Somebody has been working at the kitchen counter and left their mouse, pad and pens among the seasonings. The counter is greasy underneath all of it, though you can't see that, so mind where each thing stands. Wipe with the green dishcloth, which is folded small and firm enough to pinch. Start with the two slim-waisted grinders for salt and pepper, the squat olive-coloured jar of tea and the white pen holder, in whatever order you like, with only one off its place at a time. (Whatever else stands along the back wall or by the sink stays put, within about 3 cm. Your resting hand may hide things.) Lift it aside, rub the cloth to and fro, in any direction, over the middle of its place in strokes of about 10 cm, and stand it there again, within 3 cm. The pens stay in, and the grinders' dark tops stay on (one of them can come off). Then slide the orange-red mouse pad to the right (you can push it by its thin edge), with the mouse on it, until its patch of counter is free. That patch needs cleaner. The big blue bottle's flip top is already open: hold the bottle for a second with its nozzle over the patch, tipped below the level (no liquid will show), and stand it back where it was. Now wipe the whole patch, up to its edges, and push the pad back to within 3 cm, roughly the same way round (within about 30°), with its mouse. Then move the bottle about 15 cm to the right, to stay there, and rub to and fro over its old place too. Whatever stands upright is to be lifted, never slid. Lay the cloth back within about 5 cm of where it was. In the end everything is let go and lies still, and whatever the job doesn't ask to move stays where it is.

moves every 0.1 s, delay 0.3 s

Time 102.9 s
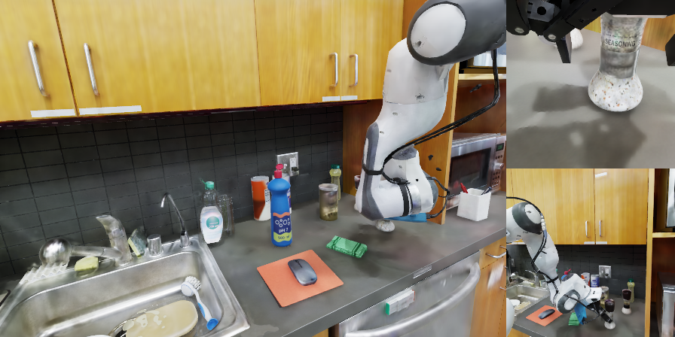C512 R613598453523578559407499537087e587470352

R518483496483485504500
R524480510478477505500
R527476520475472506500
R519463527478465504500
R510454529482461503500
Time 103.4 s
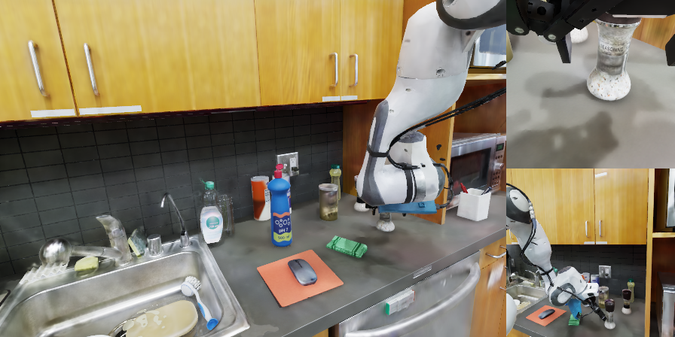C512 R610593444517585550404502529087e592460341

R492449527491457501500
R480451525497456499500
R476462522503460499500
R477473520506465499500
R477485523508469500500
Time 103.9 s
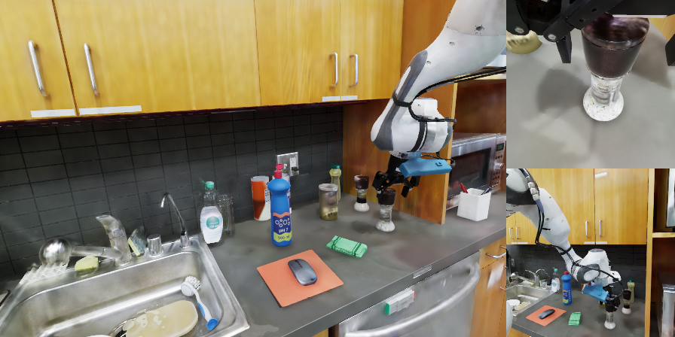C512 R615580452493595529401497486087e614451340

R475493527510471502500
R470503535511472504500
R467511541511472505500
R465523548510473505500
R464531554510474505500
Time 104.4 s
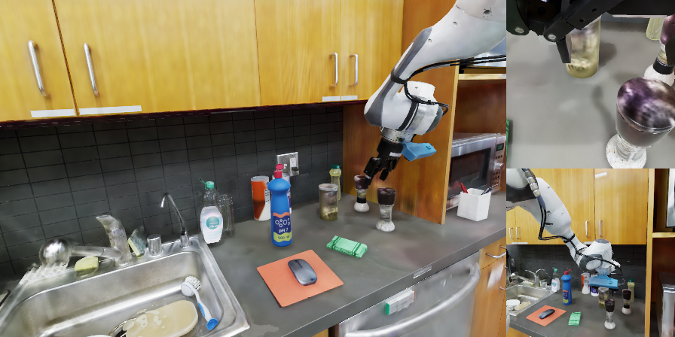C512 R602568459476592531416497445087e618450339

R471535551508479504500
R477536546506483503500
R490531534504490501500
R500525523502495500500
R507520515
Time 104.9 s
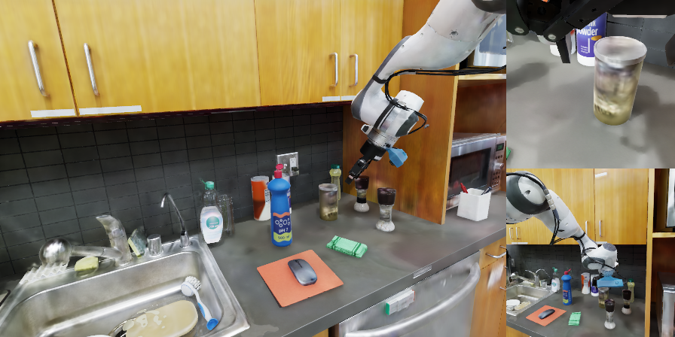C512 R586570472455584532440498420087e613456350

R509517510
R510516507
R510516506
R510516505
R507512504
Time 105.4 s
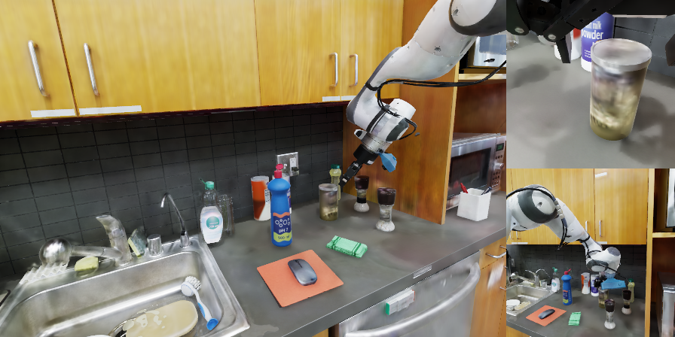C512 R582573477451582531446499416087e612461357

R504507503
R501502502
R500498501
R500497501
R501498500
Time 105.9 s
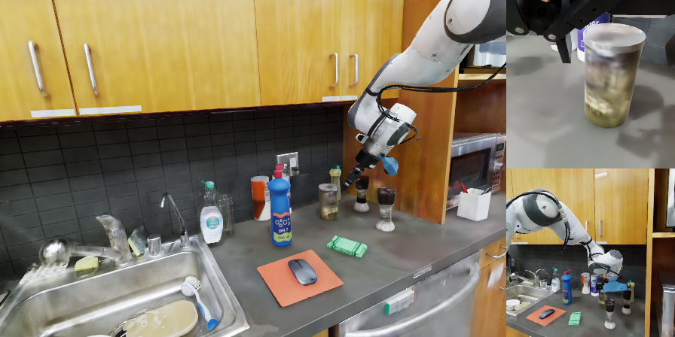C512 R585577478452583530445499416087e612463359

R501499499
R501499498
R500499497
R500499497
R500499497
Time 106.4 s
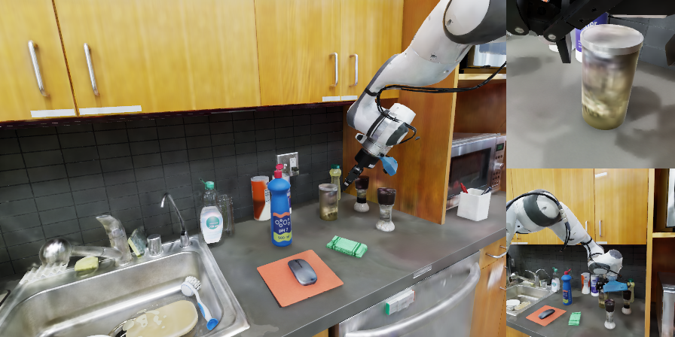C512 R585577479453583531445500416087e612464359

R500499497
R500499497
R500499497
R500499497
R500499497
R500499497
R500499498
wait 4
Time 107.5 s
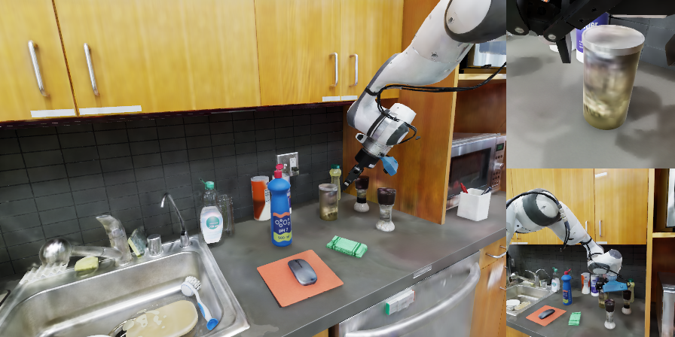C512 R585577479453583531445500416087e612463359

R497505504
R492508507
R483517513
R474525520
R468531527
R465535532
R470531531
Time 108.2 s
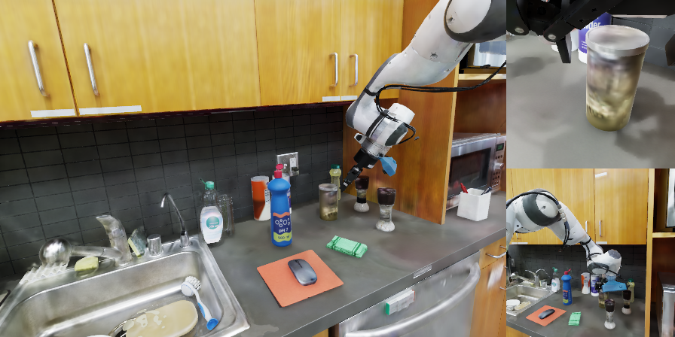C512 R583578478453583530446500416087e611464359

R476526528
R485518523
R491511518
R494507515
R496505513
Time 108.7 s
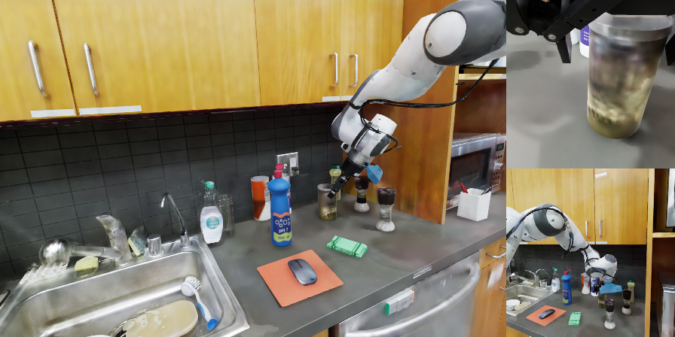C512 R574586484454584530446500416087e606471365

R496505511
R497505511
R497506509
R499505507
R500503504
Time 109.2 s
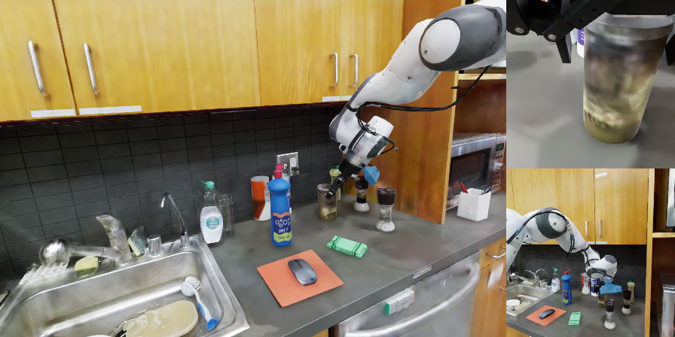C512 R572587486454583530446500416087e605473367

R501501502
hold
R500498499
R499498498
R498498497
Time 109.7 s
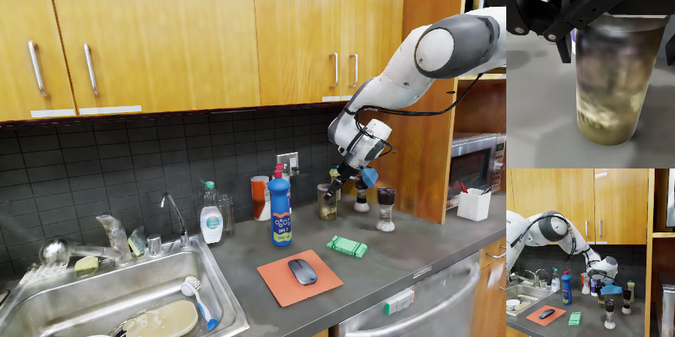C512 R572589488453583531445500417087e605475369

R498498497
R499498497
R500498497
R500498497
R500498497
R500498497
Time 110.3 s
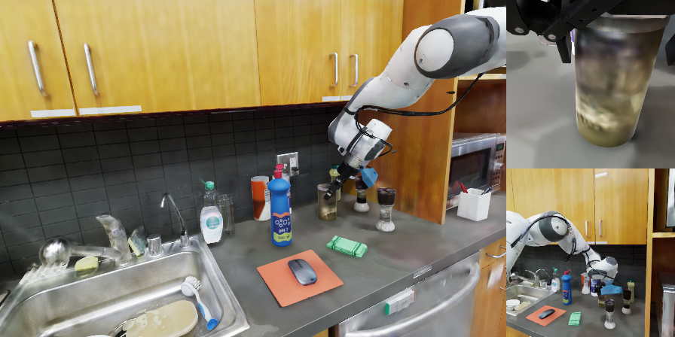C512 R572589488453583531445500417087e605475369

R500498497
R500499497
R501499497
R501500497
R501501497
R501501498
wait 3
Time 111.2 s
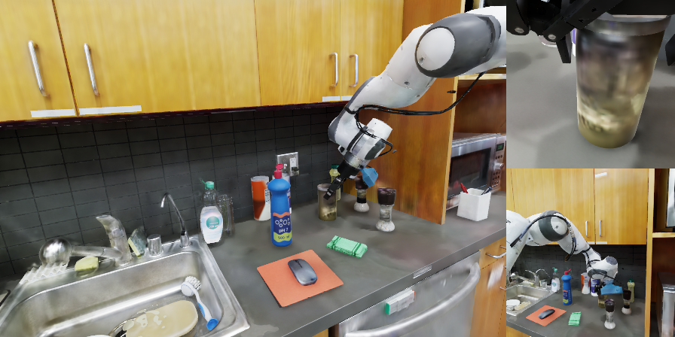C512 R572588488453583531445499417087e605475368

hold
R500500500500500499460
R500500500500500499460
R500500500500500499460
R500500500500500499460
R500500500500500499460
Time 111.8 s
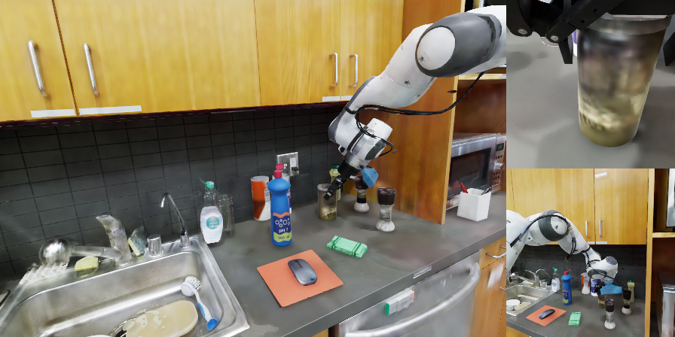C512 R572588488453583531445499417079e605475368

R500500500500500499460
hold
hold
hold
hold
R500494501
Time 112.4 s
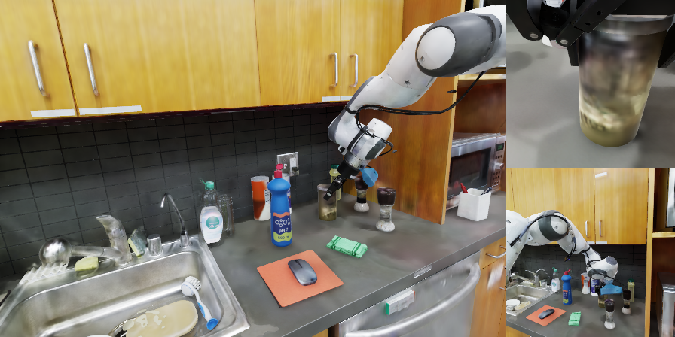C512 R572588488453583531445499417073e605475368

R501488501
R500481500
R499474500
R493482493500498500490
R487491487500496500490
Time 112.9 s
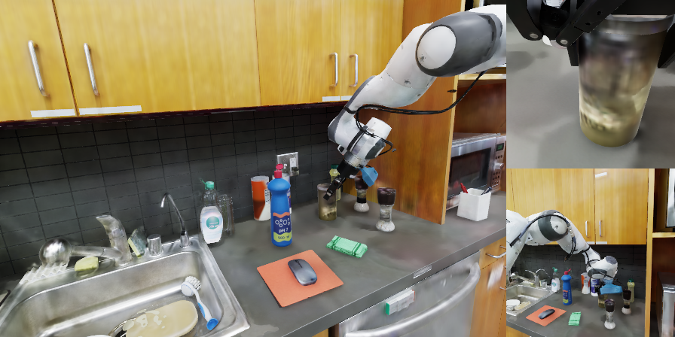C512 R571588488453583530445500416073e605474368

R478503477499494500490
R470511470499493500490
R461505464500491500490
R455495460502490501490
R449485462503485501490
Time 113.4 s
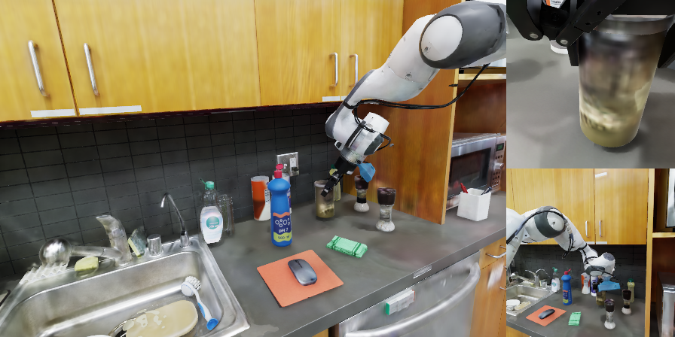C512 R567584484453584529447499415073e604472365

R446480463503482501490
R452481470503480500490
R458486475502480501490
R473496483502485501490
R484504492502489501490
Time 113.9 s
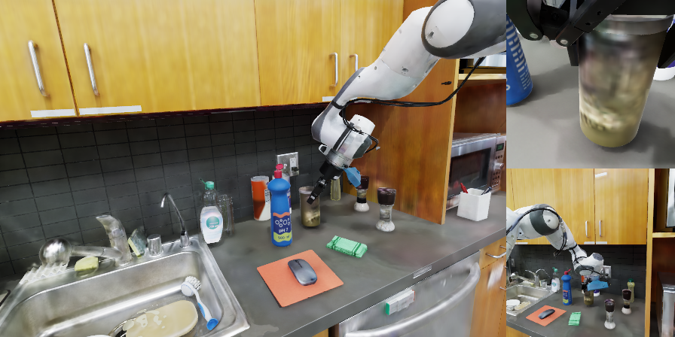C512 R550585472450584521459498409073e601469361

R493510499502493501490
R497515502501495501490
R498518504501497501490
R498518505501497502490
R498513507501498502490
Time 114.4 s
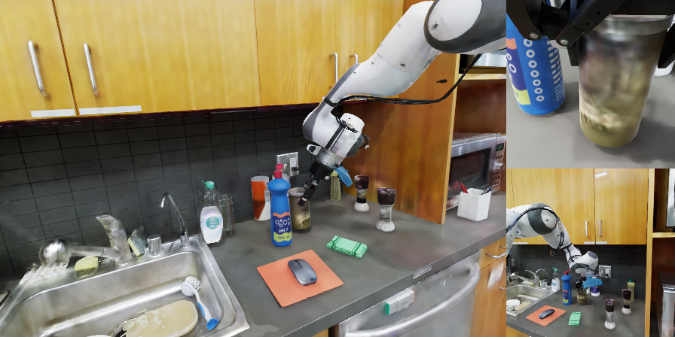C512 R538583464447584513474499403073e599468359

R497507509502499503490
R497502511502499503490
R496501511502499503490
R496501511502499503490
R496501511502499503490
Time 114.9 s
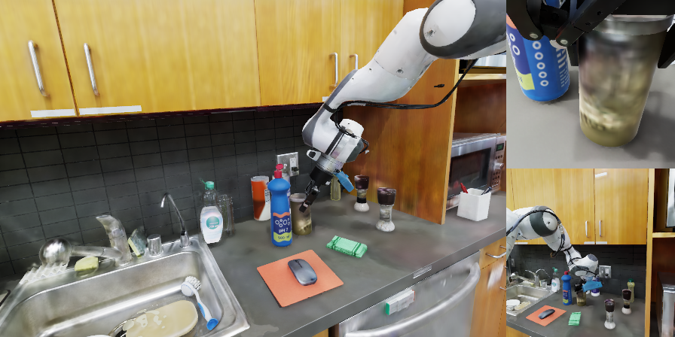C512 R539588462448585511476499403073e598470360

R496501510502500503490
R497501509
R497501505
R498501502
hold
hold
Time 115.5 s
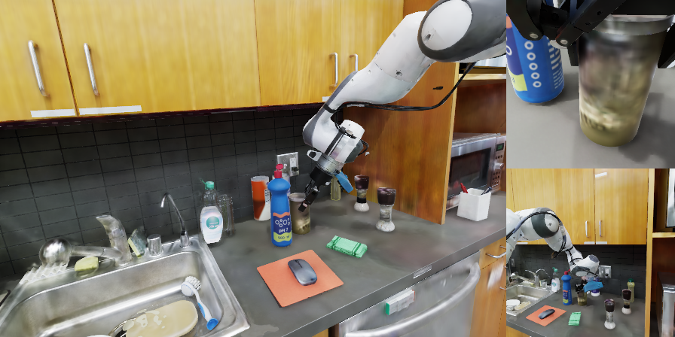C512 R538588465446583513477500403073e598471362

hold
hold
R501501499500500500514
R501501499500500500514
R501501499500500500514
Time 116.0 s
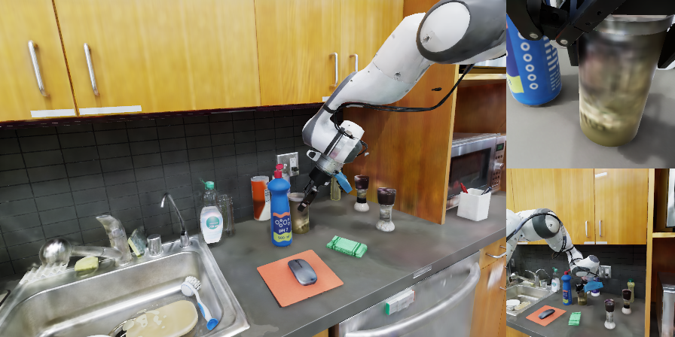C512 R538588465446583513477500403073e598471362

R501501499500500500508
hold
hold
hold
hold
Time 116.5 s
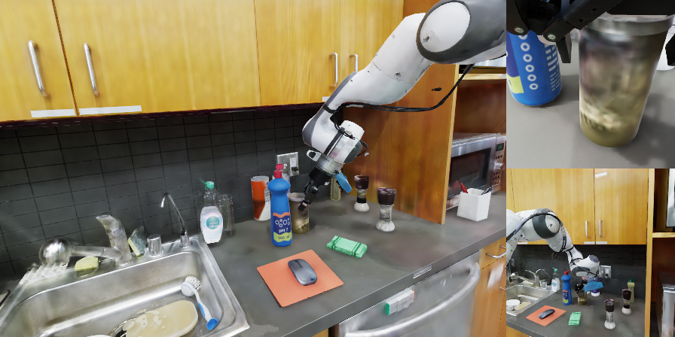C512 R537588465446583513477500403087e598471362

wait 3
R507495498
R513490497
R527480493
R538469489
R542469481499502497500
R541473473497504494500
R537488458495508488500
R533501448493514483500
R531512440492519480500
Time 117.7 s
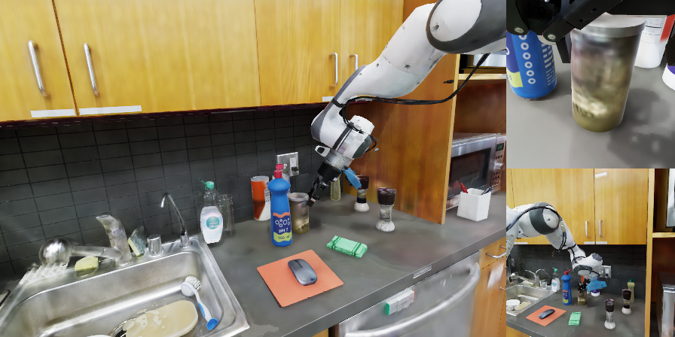C512 R547584465446583515475502403087e602467359

R529516436492522480500
R530517435492523482500
R533516437492524483500
R534514440492524485500
R533512443492524487500
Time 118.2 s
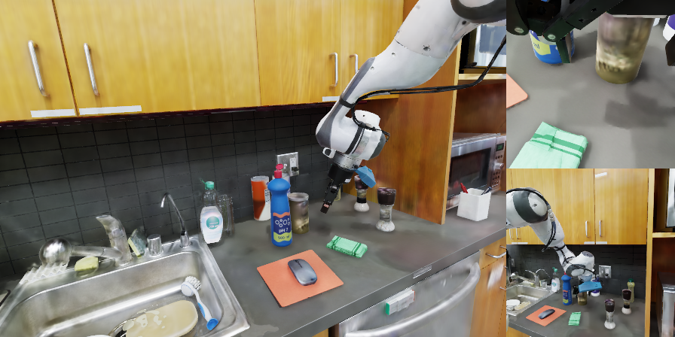C512 R557588449466593515458499409087e602459349

R527508452493520490500
R522504461495517492500
R514498476497511495500
R509493488499507497500
R505491495501505499500
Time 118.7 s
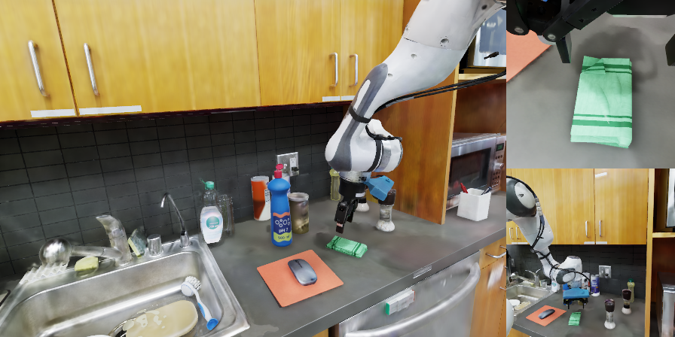C512 R567597429486599510436499423087e601455341

R503490498501503499500
R502490499
R501491499
R501492498
R500494498
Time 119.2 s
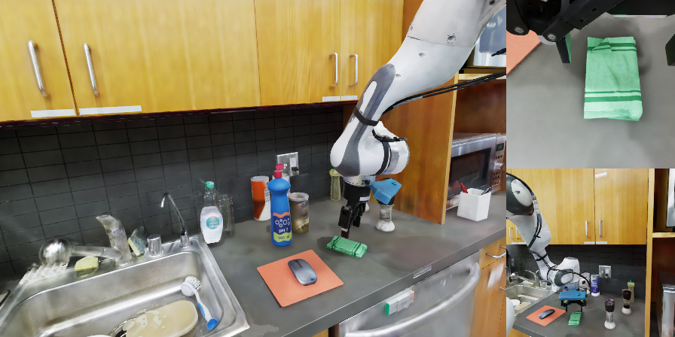C512 R569598424490599509432500427087e601454339

R501497498
hold
hold
hold
hold
